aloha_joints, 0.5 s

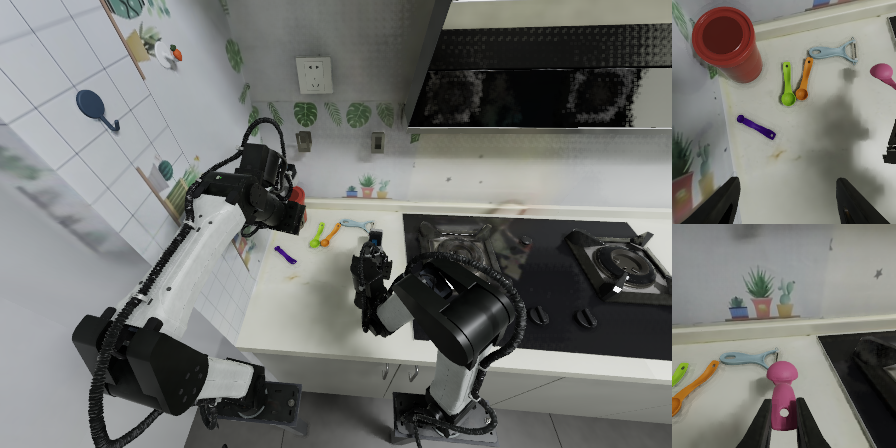R joints 39 103 27 63 45 9, 375 -61 104, 98 -12 -15, -12 -99 -1, 18. L joints -8 80 83 -61 2 4, 339 155 241, 52 -12 -85, -22 -98 0, 67. Camera -84 -16 718, 65 9 -75, 8 -100 -4
[-0.143, 1.392, 1.452, -1.070, 0.038, 0.069, 0.71, 0.683, 1.801, 0.475, 1.106, 0.788, 0.164, 0.19]

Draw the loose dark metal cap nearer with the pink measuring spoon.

[-0.143, 1.392, 1.452, -1.070, 0.038, 0.069, 0.72, 0.719, 1.850, 0.461, 1.129, 0.842, 0.184, 0.00]
